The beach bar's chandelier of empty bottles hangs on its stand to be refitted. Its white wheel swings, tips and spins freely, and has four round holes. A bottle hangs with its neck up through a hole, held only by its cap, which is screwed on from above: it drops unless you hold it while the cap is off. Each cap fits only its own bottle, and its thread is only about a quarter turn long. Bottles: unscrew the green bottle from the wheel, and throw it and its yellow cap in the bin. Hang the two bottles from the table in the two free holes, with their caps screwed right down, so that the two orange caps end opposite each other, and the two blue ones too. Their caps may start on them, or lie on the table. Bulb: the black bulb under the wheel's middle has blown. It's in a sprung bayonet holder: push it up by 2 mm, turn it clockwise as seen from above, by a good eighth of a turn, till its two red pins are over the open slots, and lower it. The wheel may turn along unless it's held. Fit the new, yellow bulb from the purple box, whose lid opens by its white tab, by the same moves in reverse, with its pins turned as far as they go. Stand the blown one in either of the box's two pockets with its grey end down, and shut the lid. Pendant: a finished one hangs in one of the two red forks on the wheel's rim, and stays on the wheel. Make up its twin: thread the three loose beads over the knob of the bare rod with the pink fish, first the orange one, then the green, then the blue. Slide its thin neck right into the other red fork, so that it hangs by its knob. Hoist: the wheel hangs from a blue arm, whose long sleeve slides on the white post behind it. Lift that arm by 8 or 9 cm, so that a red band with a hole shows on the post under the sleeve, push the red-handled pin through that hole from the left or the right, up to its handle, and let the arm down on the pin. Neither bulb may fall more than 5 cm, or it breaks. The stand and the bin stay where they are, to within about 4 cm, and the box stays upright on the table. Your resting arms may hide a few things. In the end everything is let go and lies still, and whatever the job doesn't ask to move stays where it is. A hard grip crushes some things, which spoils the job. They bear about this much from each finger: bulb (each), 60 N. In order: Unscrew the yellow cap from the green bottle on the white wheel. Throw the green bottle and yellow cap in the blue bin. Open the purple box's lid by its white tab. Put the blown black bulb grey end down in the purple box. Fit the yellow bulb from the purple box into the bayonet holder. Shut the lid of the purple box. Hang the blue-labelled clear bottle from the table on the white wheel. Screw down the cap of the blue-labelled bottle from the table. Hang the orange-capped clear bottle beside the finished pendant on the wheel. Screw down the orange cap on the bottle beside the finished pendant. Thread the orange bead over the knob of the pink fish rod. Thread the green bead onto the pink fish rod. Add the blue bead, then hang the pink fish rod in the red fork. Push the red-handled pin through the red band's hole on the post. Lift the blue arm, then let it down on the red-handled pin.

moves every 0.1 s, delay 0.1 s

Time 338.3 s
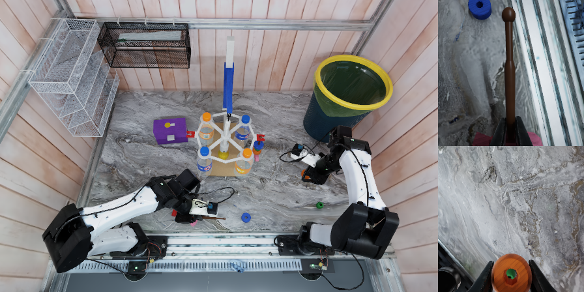C560 R581706338471595508558510581033 L485721301549586484482492402008

R452482490510493515490 L513486502497497484494
R462482495510495513490 L511487501498498487494
R462482497510495514490 L512486502498499486494
R459484496509494515490 L513485504498499485494
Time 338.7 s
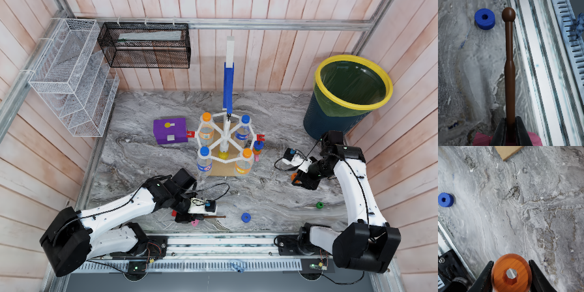C560 R570704333462592511552512585033 L486721301557580483484490402008

R452483493510492516490 L513486505498498483494
R449481493511492518490 L514487505498499482494
R448480494512492519490 L515486507499499481494
R450480496511492519490 L515485508499499481494
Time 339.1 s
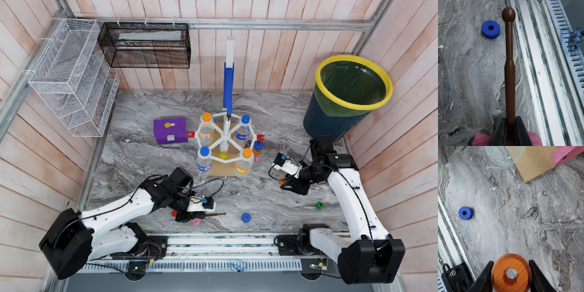C560 R557703329451586511543513590033 L487721303566573482486489402008

R450479498511492519490 L515486510499500481494
R449478499511491519490 L514487510499500480494
R449478499511491519490 L514488511500500481494
R448476499512491520490 L513488510501500481494
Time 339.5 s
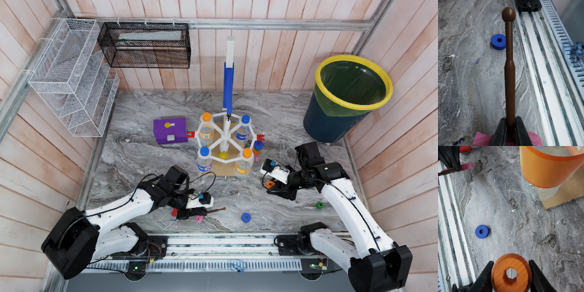C560 R544703325439579509531513594033 L489721305576563483488488401008

R447473500512492521490 L514486512502500481494
R445471501512492521490 L513487514502500480494
R458471505511495518490 L511486511502501484494
R457468505511496518490 L510485511502501484494
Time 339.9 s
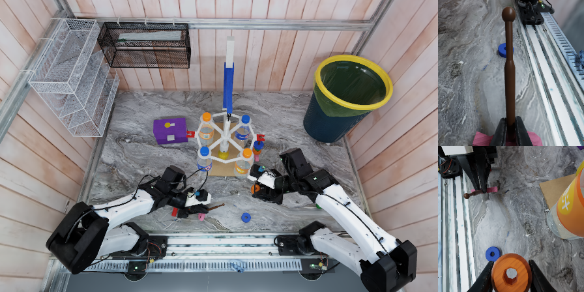C560 R529702321429570506519511597033 L490722309584552485489488401008

R454466503511495519490 L510484511503502483494
R448465499512494521490 L509487512502501482494
R460468503511496518490 L508487509502501485494
R461466505511499518490 L508483510504502484494
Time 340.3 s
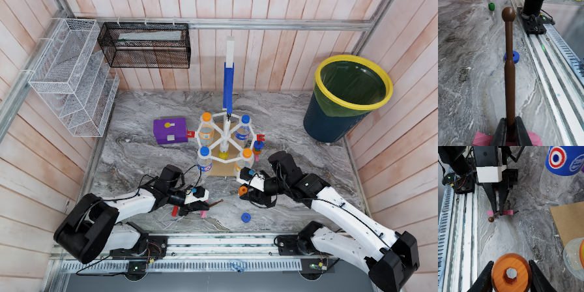C560 R519699319422562504513510599033 L491722311589544486490489401008

R460463506511499518490 L508481511505502483494
R459462503511499519490 L507484511504502484494
R464463504511499518490 L506485508504503486494
R469465505510501517490 L506481508505503485494
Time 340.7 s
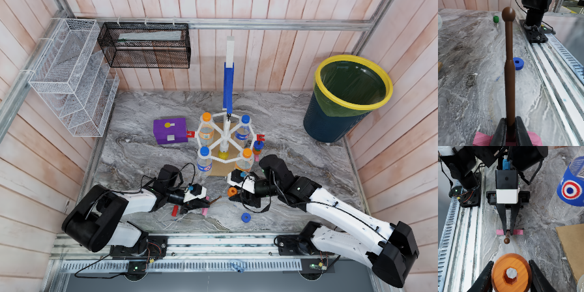C560 R509697317417555503509508599033 L491722314593535487490491401008

R471467506510501516490 L506480508505504484494
R474470505509501514490 L505482506504504485494
R478471506509500513490 L505482505505504486494
R481473506509500513490 L504481504505504488494
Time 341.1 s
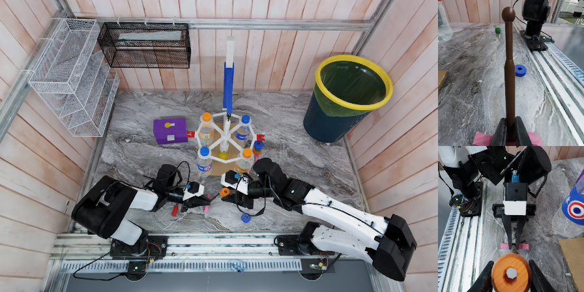C560 R503696317414551504509506599033 L492721316596526487488493401008

R483475506508500512490 L503482504505504489494
R484478505507500511490 L503483504505503490494
R484478505507500510490 L503486503504503491494
R485477505508500510490 L503487502503503492494
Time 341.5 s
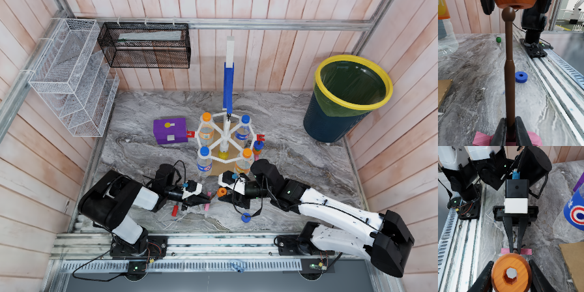C560 R501697317413549505509506599033 L492719317597519486487496401008

R487475505508500510490 L502487502503503494494
R489475504507500510490 L502486502504503494494
R490476503506500509490 L502487501504503495494
R491477503506500509490 L503488501504503496494
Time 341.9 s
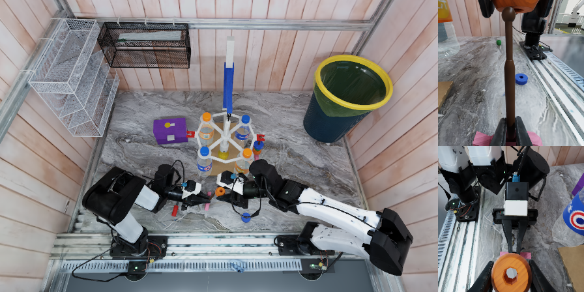C560 R499696318412547506509504599033 L492719317598516486487496401008

R492479502505500508490 L502490500503503496494
R493481503505500507490 L502491500503502497494
R495484503504500506490 L502493501503501498494
R497487502503500504490 L502496502
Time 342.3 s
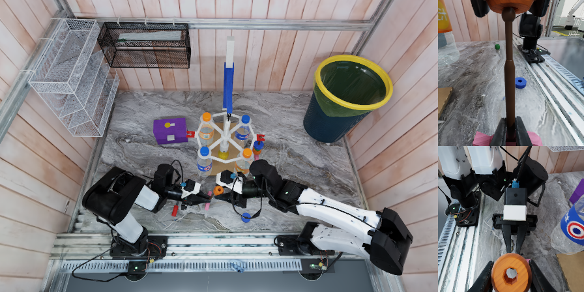C560 R498694318410544507509502600033 L492717317598513484485498401008

R498490501502500503490 L501498502
R499492501 L501500502
R499493501
R499494500 L500503501
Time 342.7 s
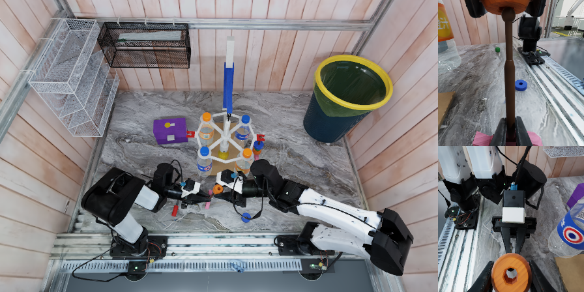C560 R497692319410542508509501600033 L493715317598512484484500401008

R499495500 L500503501
R499495500 L500503501
R499496501 L500503501
R499496501 L500503501
R499498500 L500502501
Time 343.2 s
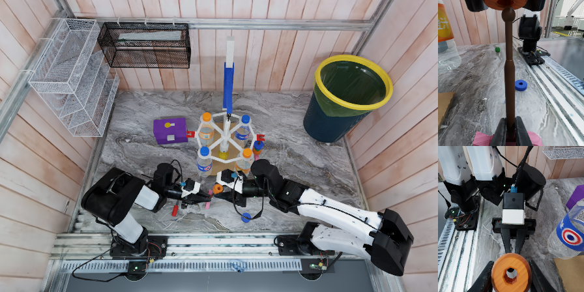C560 R497691319409541508509500600033 L493715317598512484484500401008

L500502501
L500502501
L500502501
hold
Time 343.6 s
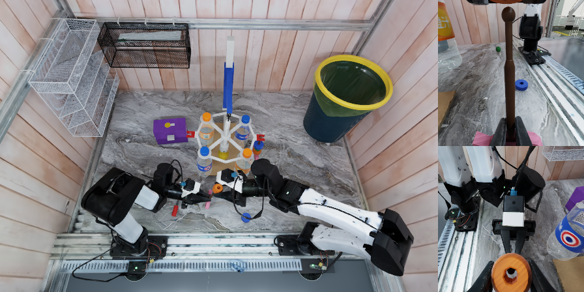C560 R497691319409541508509500600033 L493716318598513485485500401008

hold
hold
hold
R499503500
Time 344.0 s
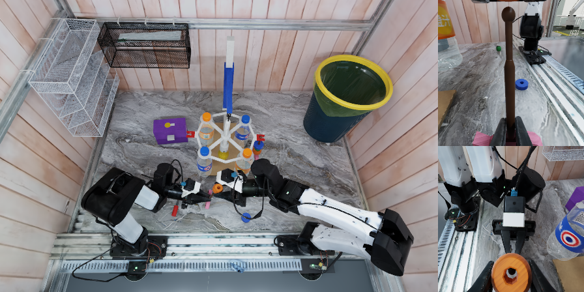C560 R497691319409541508509500600033 L493716318598513485485500401008

R498506500501500500490
R498508500
R498511500
R499517501
R499521501499501497490
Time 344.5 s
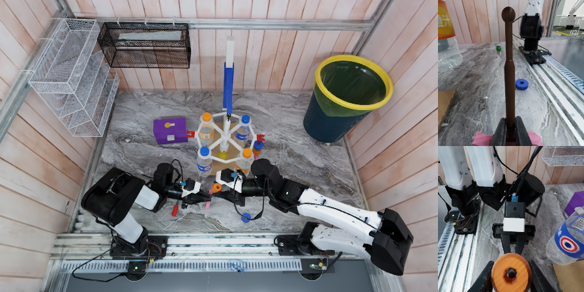C560 R496689319408538509509498600033 L493716318598513485485500401008

R500523500499501497490
R500523500499501497490
R501521500499501497490
R500521500499501497490
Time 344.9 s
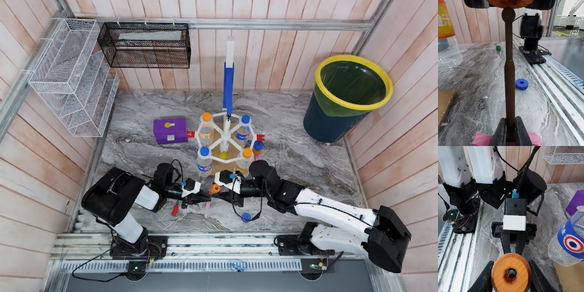C560 R495692319408538508508498600033 L493716318598513485485499401008

R500522500499501497490
R501524500498501496490
R502527500498501495490
R503530499497501495490 L500498499
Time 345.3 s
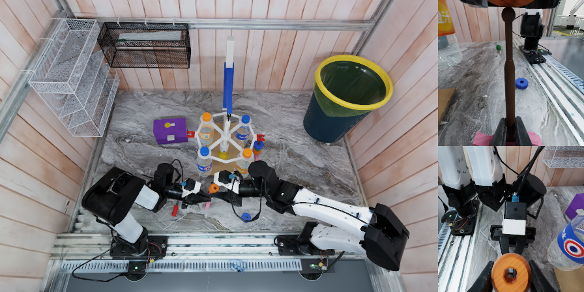C560 R494692320407536509508497600033 L493716318598514485485499401008

R504531498497501494490 L500498499
R504533498496501493490 L500498499
R505536497496501492490 L500498499
R505536497495502492490 L500497499
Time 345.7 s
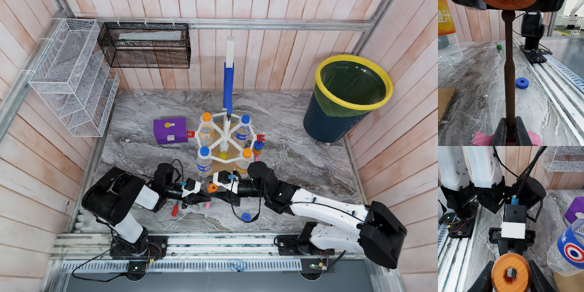C560 R492693320406533509508495600033 L493717318598514486486499401008

R506538497495502491490 L500498499
R507540497495502491490 L500498499
R507540497494502491490 L500498499
R508542497494502490490 L500498499
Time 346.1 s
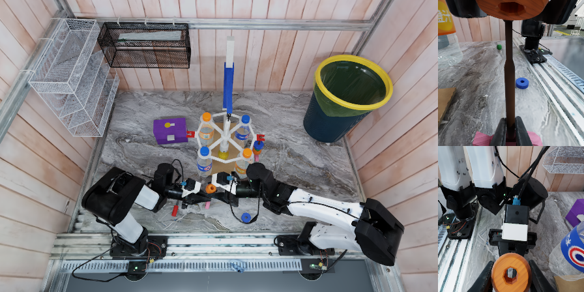C560 R491694320405532508507494600033 L493717318598514486486499401008

R508543497494502489490 L500498498
R509541497494502489490 L500498498
R509542498494502490490 L500498499
R510542498494503490490 L500499498
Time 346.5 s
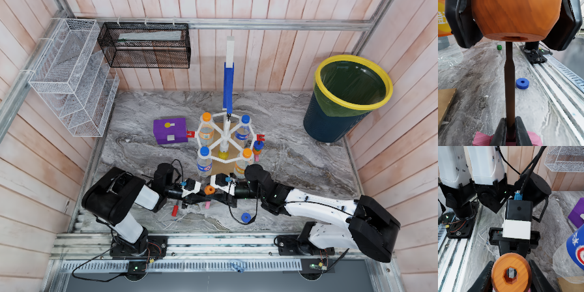C560 R490696320405532508506495600033 L493716318598514486486499401008

R510542498494503490490 L500499498
R510536498495503491490
R510532499495503491490
R511531499495503491490
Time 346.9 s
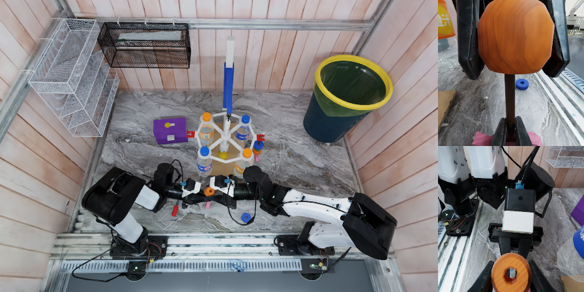C560 R490699319406533507506496600033 L493716318598513485485500401008

R511530499495503491490
R511530499495503491490
R511530499495503491490
R510530499495503490490
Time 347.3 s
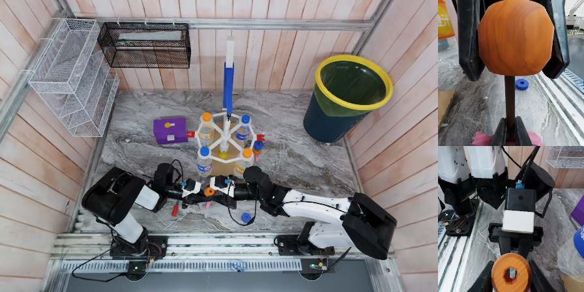C560 R490700319406532507506495600033 L493716318598513485485500401008

R509527500495503491490
R510526500495503491490
R510525500495502491490
R510525500496502491490
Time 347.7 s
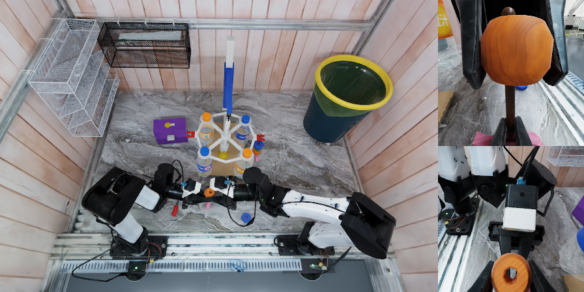C560 R490701319406533507506496600033 L493716317598513485485499401008

R510525499496502491490
R506515499496502491490
R502506499496502491490
R501497500496502491490
R501487500496502493490
R504478501498502496490
R506472501 L500500502
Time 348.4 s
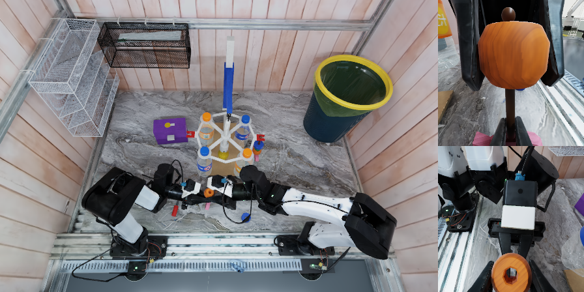C560 R490700319408540507507499600033 L493716317598513484484499401008

R507468500 L500501503
R508467499 L500502503
R506472499 L500504502
R505474500502500503490 L499506502497498502494
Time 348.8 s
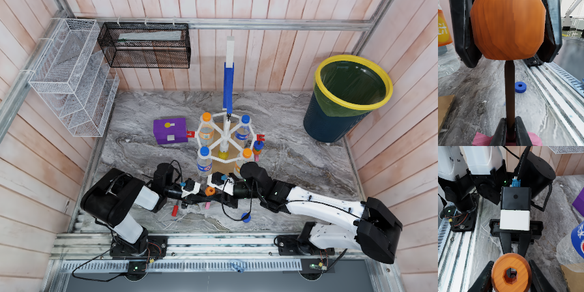C560 R491696318410544507508501600033 L493714317598511483483502402008

R502475501503500504490 L499508502496498503494
R502476502503500504490 L498509502496498503494
R501476502503500504490 L498509502495498503494
R501476502503500505490 L498510502495497504494
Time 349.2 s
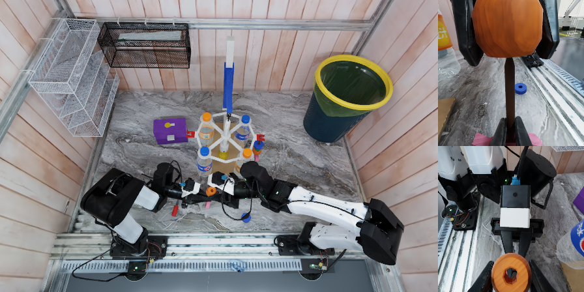C560 R492696318411545507508501600033 L493714317598511483482504402007

R501476502503500505490 L498510502495497504494
R501476502503500505490 L498510502495497504494
R498482501503500505490 L498510502495497504494
R496487501503500505490 L498510502495497503494
R493492501503500505490 L498509502495497503494
R491496501503500505490 L498509502495497503494
R492496501503500505490 L499509501495498503494
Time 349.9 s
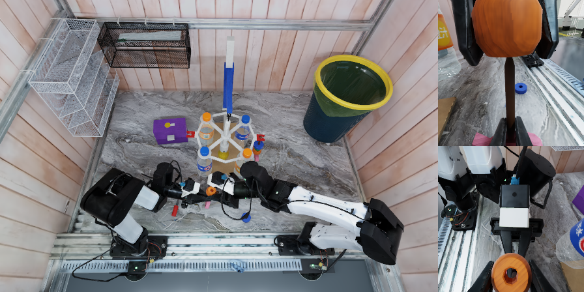C560 R492696318411545508509501600033 L493714317598511483483503402008

R493494500503500505490 L500507500496499503494
R495490500503500505490 L501504501
R495489500503499505490 L502502502
R497484501502499505490 L502500502
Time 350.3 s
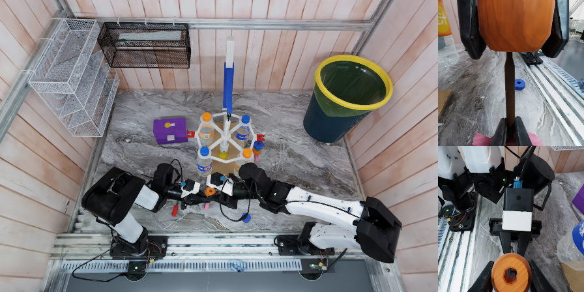C560 R491697318411545509510501600033 L492716317598513483484497401007

R498478501502499504490 L502498503503499500494
R499474500502499504490 L502498502
R500468500502499504490 L501498502
R499469501502499505490 L501497501
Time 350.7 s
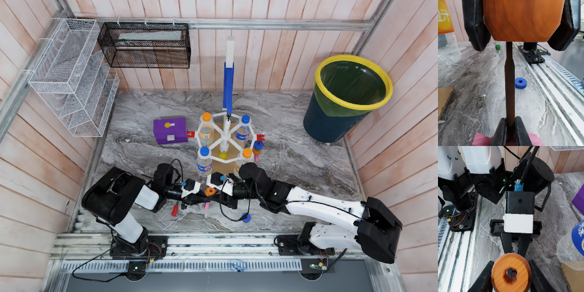C560 R491696318411544509510501600033 L492717317598514485485497401007

R499475501502499504490 L501497501
R498483500501499503490 L501497501
R498485499501498503490 L501497501
R498484500502499503490 L501497501
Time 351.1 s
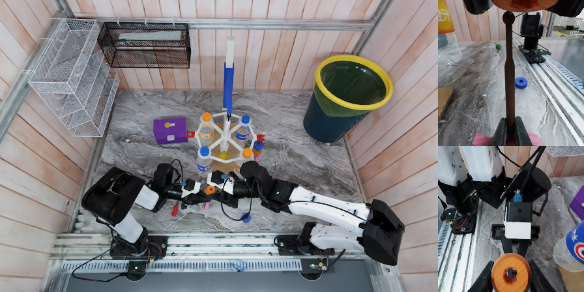C560 R491693318410544509510500600033 L492717317598514485485498401007

R498483500502499503490 L501497500
R498484500502499503490 L501497500
R499488500501499503490
R499495499
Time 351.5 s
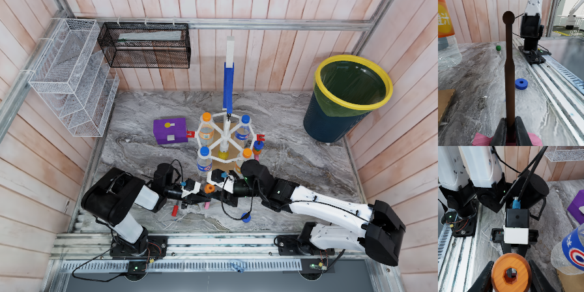C560 R491690319410542509510499600033 L493716317598513485485499401007

hold
hold
hold
hold
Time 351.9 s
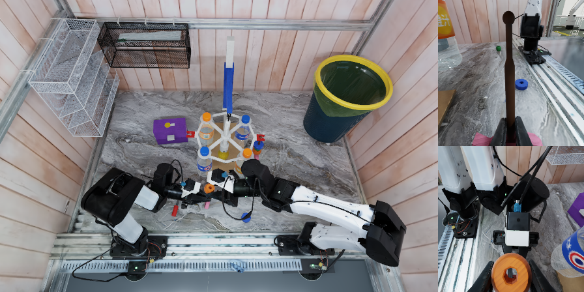C560 R490689318409541508509499600033 L493716318598513485485500401007

R505502501500500501490
R511503501500500502490
R516505500500500503490
R518508497
R512509496
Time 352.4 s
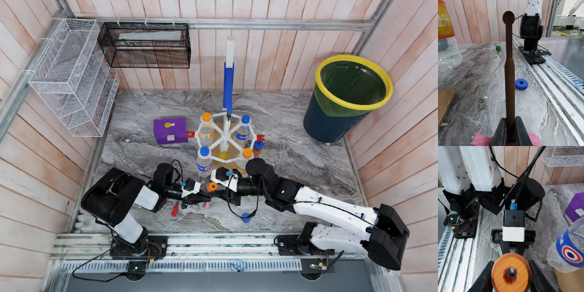C560 R494688319408539509510500600033 L493716318598513485485500401007

R510508497501498502490
R509509498
R511510498
R508508498
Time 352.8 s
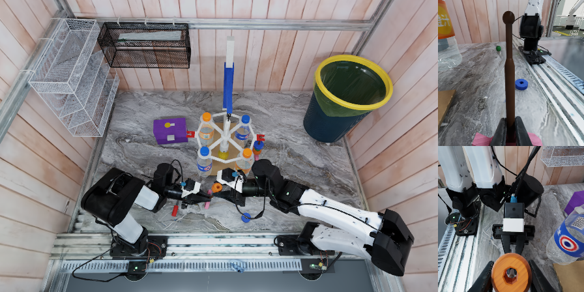C560 R497689319408537509510500600033 L493716318598513485485500401007

R505509497501499501490
R503512498
R502514498
R501514499
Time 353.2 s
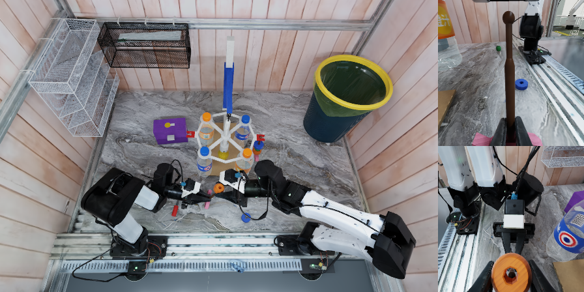C560 R498690319407536508509500600033 L493716318598513485485500401007

R500512500
R500511500
R500510500
R501511499
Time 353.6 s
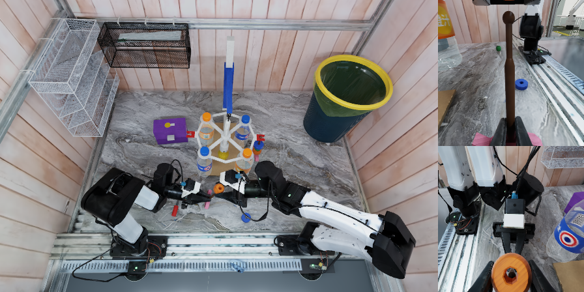C560 R498690319407535509509499600033 L493716318598513485485500401007

R501511499
R501512499
R501510499
R501506499
